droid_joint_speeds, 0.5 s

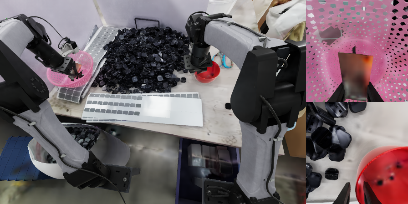R joints 19 132 114 -64 7 8, 461 -93 52, 15 -7 -99, 17 -98 9, 23. L joints 33 128 114 -70 5 43, 392 468 83, 12 -1 -99, -18 -98 -1, 34. Camera 56 5 553, 43 13 -90, 13 -99 -8

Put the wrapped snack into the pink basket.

[0.00, 0.00, 0.00, 0.01, 0.00, 0.00, 0.76, 0.00, 0.01, 0.01, -0.01, 0.00, 0.00, 0.68]
